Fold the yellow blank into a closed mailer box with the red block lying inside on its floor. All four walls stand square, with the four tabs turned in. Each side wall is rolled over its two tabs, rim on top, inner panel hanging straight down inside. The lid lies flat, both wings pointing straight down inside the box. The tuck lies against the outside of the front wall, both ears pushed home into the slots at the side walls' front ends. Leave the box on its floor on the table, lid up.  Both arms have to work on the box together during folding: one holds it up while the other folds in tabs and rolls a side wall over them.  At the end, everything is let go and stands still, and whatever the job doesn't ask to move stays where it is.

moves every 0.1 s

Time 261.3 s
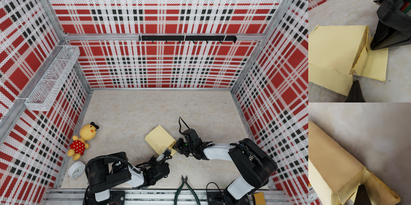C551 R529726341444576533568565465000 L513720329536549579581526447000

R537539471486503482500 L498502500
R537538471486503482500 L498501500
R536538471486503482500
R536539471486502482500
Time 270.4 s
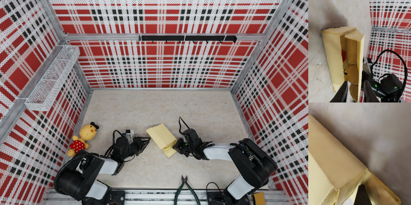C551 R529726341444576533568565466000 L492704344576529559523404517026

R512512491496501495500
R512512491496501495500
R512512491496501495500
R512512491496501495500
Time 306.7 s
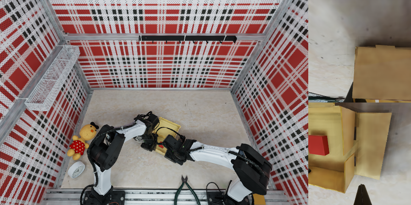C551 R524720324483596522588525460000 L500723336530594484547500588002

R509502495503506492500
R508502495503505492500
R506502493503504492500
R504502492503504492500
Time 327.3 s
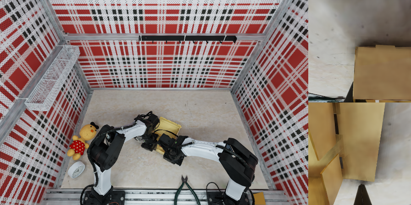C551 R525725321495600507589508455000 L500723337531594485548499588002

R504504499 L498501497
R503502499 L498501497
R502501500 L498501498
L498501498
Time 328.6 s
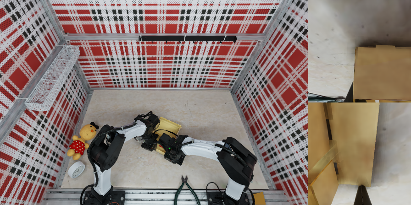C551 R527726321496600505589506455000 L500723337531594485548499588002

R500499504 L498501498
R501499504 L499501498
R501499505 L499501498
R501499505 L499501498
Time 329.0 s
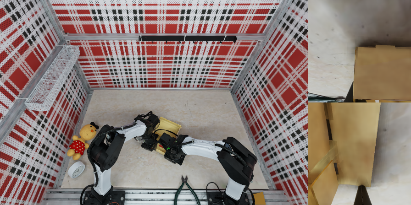C551 R527726322496600505589506455000 L500723337531594485548499588002

R501499505 L498501498
R501499505 L498501498
R501499505 L498501498
R501499505 L499501498
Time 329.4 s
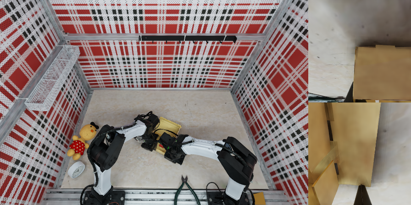C551 R527726322496600504589506455000 L500723337531594485548499588002

R501500504 L499501498
R501500504 L499501498
R501500503 L498501498
L498501498
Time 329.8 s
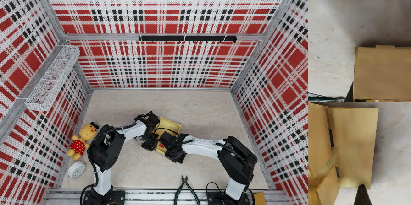C551 R528726323496600506589506454000 L500723337531594485548499588002

R498501498 L499501498
R498501498 L499501498
R498501498 L499501498
R498501498 L498501498
R498500498 L498501498
R498500499 L498501498
L499501498
L499501498
L499501498
L498501498
L498501498
R499499498 L498501498
R499497497 L499501498
R498498495496500502500 L499501498
R498498494493500504500 L499501498
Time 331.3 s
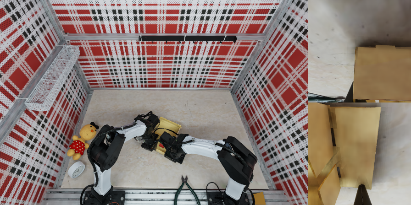C551 R527726323496600506589506455000 L500723337531594485548499588002

R498498493491500506500 L499501498
R498498492489499507500 L498501498
R500499494491500505500 L498501498
R501499495494500503500 L498501498
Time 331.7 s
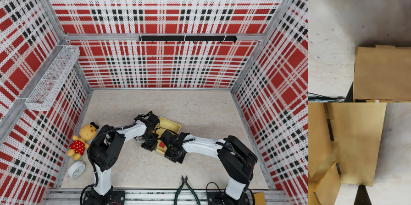C551 R526726322490600499589508454000 L500723336531594485548499588002

R501500496496499502500 L499501498
R502500497497500501500 L499501498
R502501498 L499501498
R503502498 L499501498
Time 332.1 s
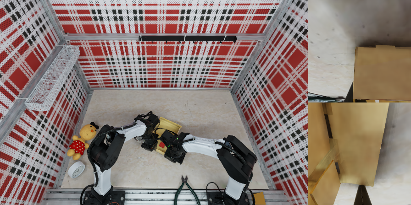C551 R526726321490599497589508455000 L500723336530594485548499588002

R503502499 L499501498
R503502499 L499501499
R503501499 L498501499
R504501498 L498501499
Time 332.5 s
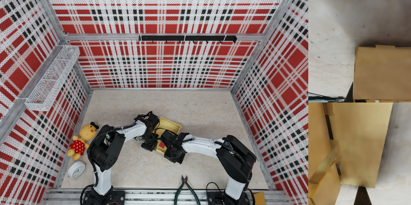C551 R525727321489599497589508455000 L500723336530594485548499588002

R504501498 L499501498
R504500498 L499501498
R504501498 L499501498
R503500498 L499501499
R503500498 L499501499
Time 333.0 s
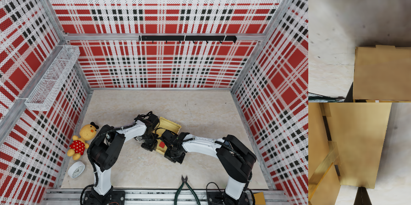C551 R525727321489599496589508454000 L500723336530594485548499588002

R503500498
R503500498
R503500498
R503500498
R503500498
R503500498
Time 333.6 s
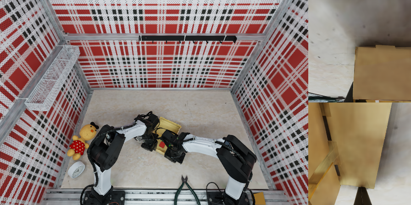C551 R526727321488599496589509454000 L500723336530594485548499588002

R503500498 L499501498
R502500498
R502500498
R502499498
R502499497
R502498497
R501498497
R500498498
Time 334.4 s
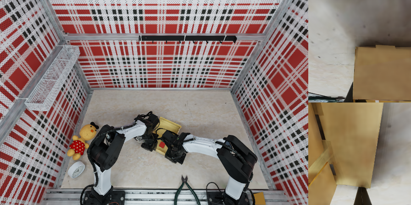C551 R526727320489599495589507454000 L500723336530594484548499588002

R499498499
R499498500
R499498500
R498498500
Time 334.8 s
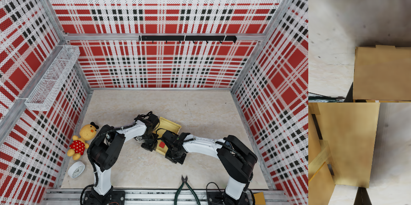C551 R527727320490599495589507454000 L500723336530594484548499588002

R498498501
R498498502
R498498502
R497498503
R497498503
R497498503
R497498503
R497498503
R497498503
R497498502
R497498502
R497498502
R497498502
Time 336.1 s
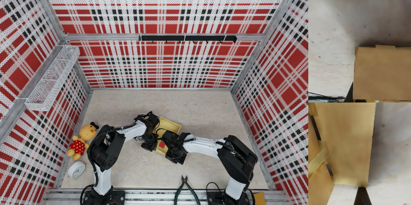C551 R527727320490599495588506454000 L500723336530594484548499588002

R497499502
R498499502
R498499502
R498499501
R498499501
hold
R498499501
R498499501
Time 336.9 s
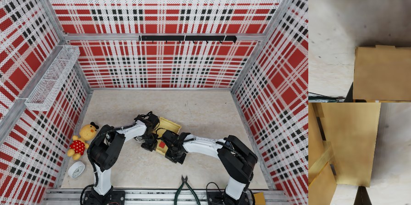C551 R526726321489599496588507454000 L500723336530594484548499588002

R498499501
hold
hold
R501502498
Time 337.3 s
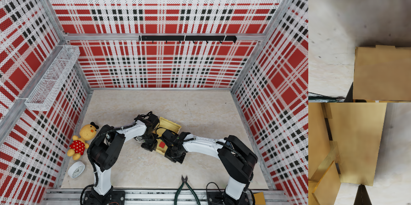C551 R526726321488599496588509454000 L500723336530594484548499588002

R501502499
R502502500
R502502501
R503502501
R503502501
R503502501
R503502502
R504502502
R505503501
R505503500
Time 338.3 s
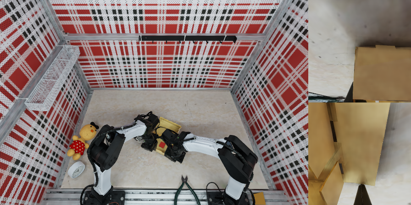C551 R525725322488599497588509454000 L500723336530594484548499588002

R505503500
R505503500
R504503500
R502503499
R501503499
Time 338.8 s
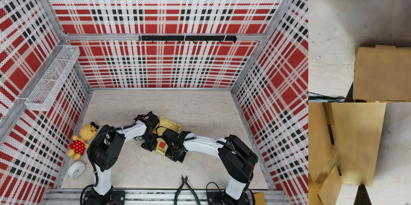C551 R526725322489599496588508454000 L500723336530594484548499588002

R501503499
R500503499
R500502499
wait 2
R499501497
R498501495
R497501494
R497501493
R497502493
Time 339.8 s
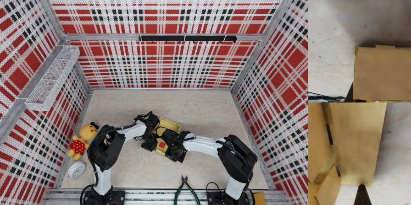C551 R526726322489599496589508455000 L500723336530594484548499588002

R497502494
R498502494
R499503496
R499502496
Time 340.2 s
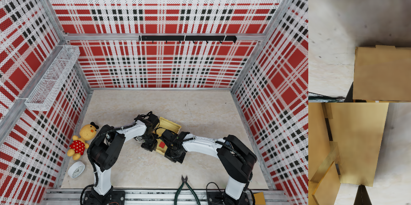C551 R526726321489599496589507455000 L500723336530594484548499588002

R500503497
R500503497
R501503498
R501502498
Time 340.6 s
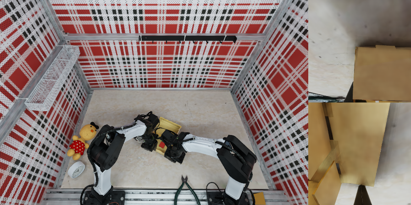C551 R525726321489599496589508454000 L500723336530594484548499588002

R501502497
R501502497
R501501498
hold
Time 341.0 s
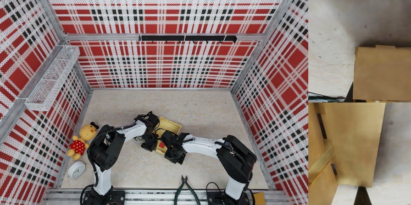C551 R526727320490599495589507454000 L500723336530594484548499588002

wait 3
R500499501499499501500
R500498501
R500498501498499502500
R500498501498499502500
R501498501498499502500
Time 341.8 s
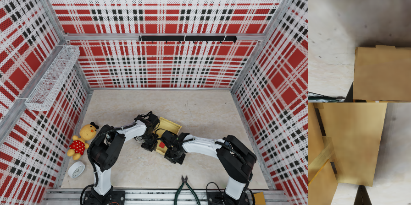C551 R525727320488599494588508454000 L500723336530594484548499588002

R502498502
R502498502
R501498502
R501498501
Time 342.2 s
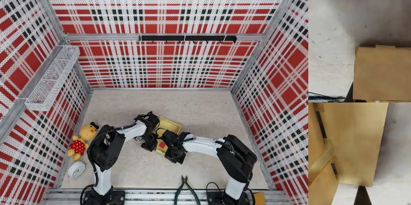C551 R526727320487599493589508454000 L500723336530594484548499588002

hold
hold
hold
hold
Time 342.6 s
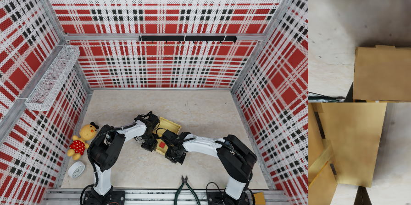C551 R526727320488599492589508455000 L500723336530594484548499588002

hold
R499499501
R499499502
R499499502
R499499501
R498499501
R498499501
R498499501
R498499501
R498499501
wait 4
R500500500
R501500501
hold
R501500502
R502500502
R502500502
R502500502
R502500502
R502500502
R501500501
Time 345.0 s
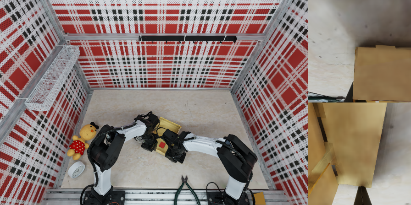C551 R526726321487599493589508455000 L500723336530594484548500588002

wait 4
R502500502
R502500502
R503500503
R504500503
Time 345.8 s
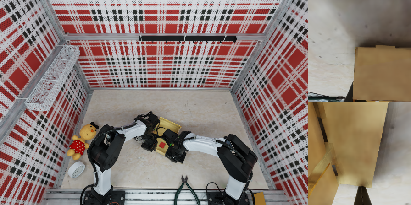C551 R526726321486599492589508455000 L500723336530594484548500588002

R504500504
R505500504
R505500505
R506501505
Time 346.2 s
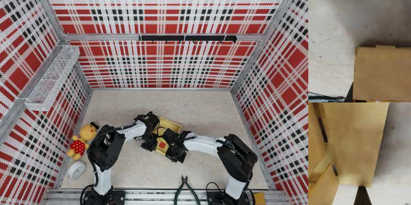C551 R526726321486599491589509455000 L500723336530594484548500588002

R506501506
R506501505
R505501505502501498500
R505501505502501497500
R505501505502501497500
R505501505502501498500
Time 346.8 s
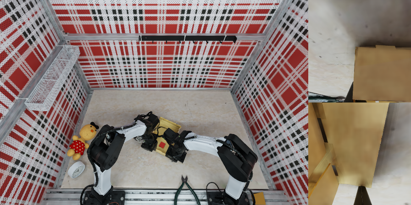C551 R526726321485598491589509455000 L500723336530594484547500588002

R505501505502501498500
R505501504
R504501503
R504501503
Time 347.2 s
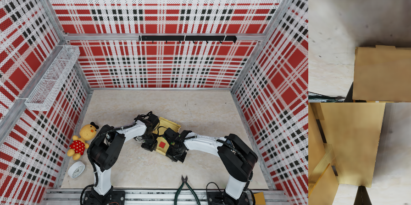C551 R527726321485599491589509455000 L500723336531594484546500589002

R503501503
R503501502
R503501502
R503501501
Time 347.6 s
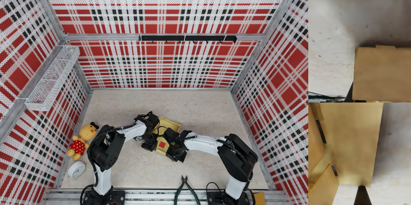C551 R527726322486599492589509455000 L500723336531594484546500589002

R502501501
R502501501502500497500
R502501501504500496500 L498501499
R502501501506501496500 L498501499
R502502500507501495500 L498501499501503501499
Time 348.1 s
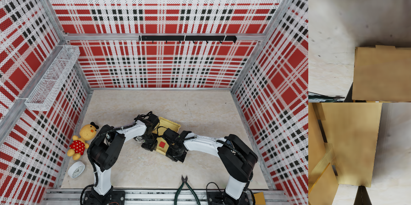C551 R527726322488599495589508456000 L500723336531594485545500589002

R502502500508502495500 L498501499501503501499
R501502500508502496500 L498501498501504501499
R501502500508503496500 L498501498500504501499
R501502500508503496500 L498501499501503501500
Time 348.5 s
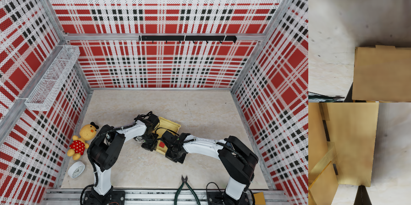C551 R528726323493600503590507457000 L501723336531594485545500589002

R501503499508503496500 L498501499501503501499
R500504498507503497500 L498501499501503500499
R495505490504501499500
R493505486502500500500
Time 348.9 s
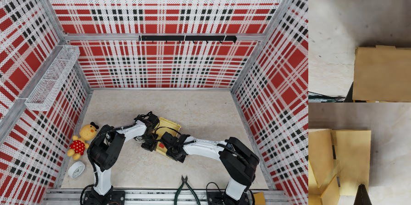C551 R530726327501599516589507455000 L500723336531594484547500589002

R492506484
R491506484496500503500
R491506483494500504500
R491506482493500504500
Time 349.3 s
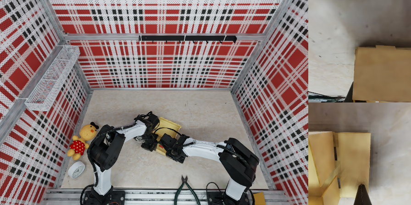C551 R530725327503598520589507455000 L500723336531594484547500588002

R490506481493500504500
R491506482493499504500
R491506483493499504500
R493506485493499504500
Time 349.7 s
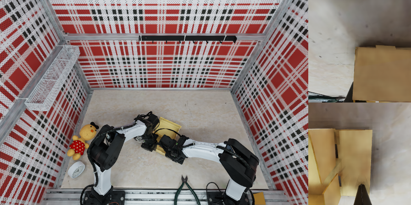C551 R529726326502598521588508454000 L500723336531594484547500588002

R495505487493499503500
R496505488493499502500
R497505489493498502500
R497505489493498502500
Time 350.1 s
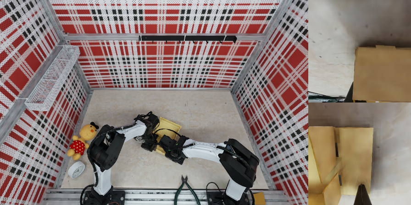C551 R529726326501598520588508454000 L500723336531594484548500588002

R497499489494498502500
R497493489494498502500
R498486490494498501500
R499479492495499501500
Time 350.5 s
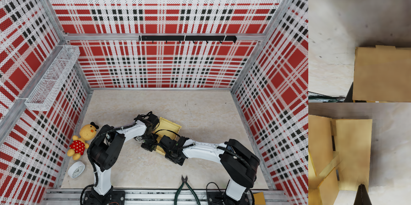C551 R529725323501599515589507454000 L500723336531594484548500588002

R499479498499491501540
R497481505502483502540
R498485508504476502540
R500490509504472502540
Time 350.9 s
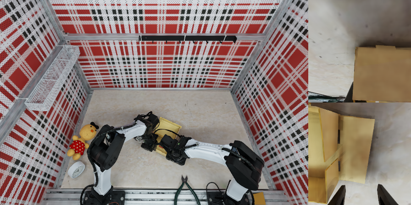C551 R529722322499599516594507466057 L500723336531594484548500588002

R501492509505470502540
R501492512506469502528
R496491514507468504512
R493491514507468505500
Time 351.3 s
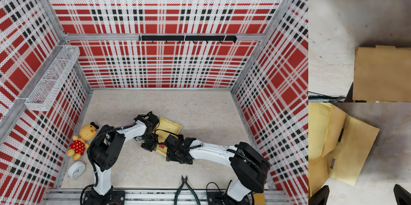C551 R533722323497599517600505492094 L500723336531594484548500587002

R492491514507468505500
R493490514507468505500
R494490514507468504500
R495490514507468504500
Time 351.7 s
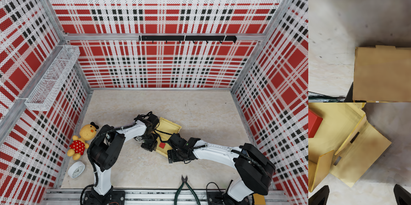C551 R534722325490598518598506520094 L500723336531594484548500587002

R496491513507467504500
R496491513507467504500
R496491513507467504500
R494490513508467504500
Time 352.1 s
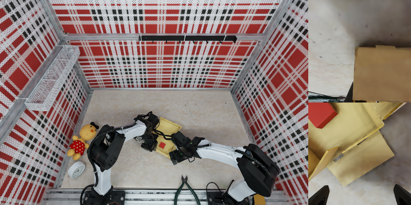C551 R536722327485597518588506547094 L500723336531594484549500587002

R494490513508467505500
R495490512508467505500
R495490512508467505500
R495490512508467505500
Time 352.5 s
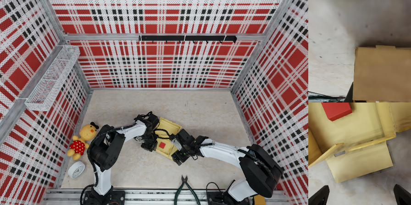C551 R537722329479596516572504570094 L500723336531594483549500587002

R494490512508467505500
R495489512508467505500
R492493510507475505500
R490496509505483505500
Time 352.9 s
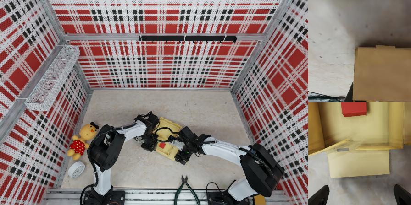C551 R538722330475596514552501585094 L500723336531594483549500587002

R489498507504489505500
R490501507503493504500
R490504507502495503500
R491506507501496503500
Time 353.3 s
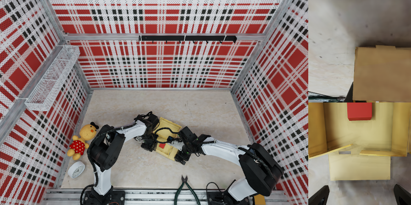C551 R537723331473595514548500588094 L500723336531594483549500587002

R492504507501497503500
R492501506501497504500
R492498506502497504500
R493498505501497503500
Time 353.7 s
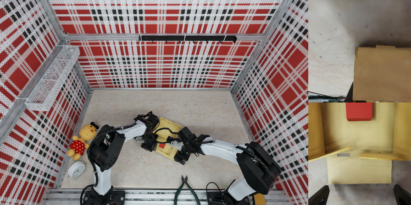C551 R536724332473595515548500588094 L500723336531594483549500587002

R493498505501497503500
R494498505501497503500
R494498504501498503500
R495497504501498502500
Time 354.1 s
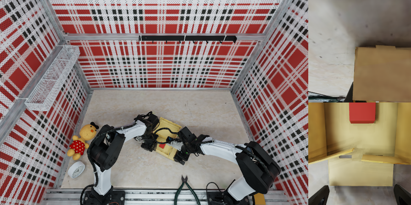C551 R535724332471595514546501589094 L500723336531594483549500587002

R496497504
R498498504
R498497504
R499497504
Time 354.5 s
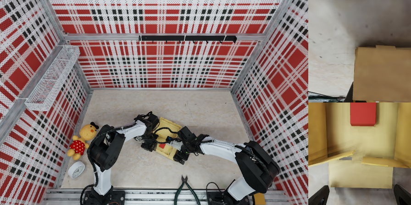C551 R535724332470594514545501589094 L500723336531594483549500587002

R499498502
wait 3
R498500499502501499500
R496500497504502498500
R494501496505502497500
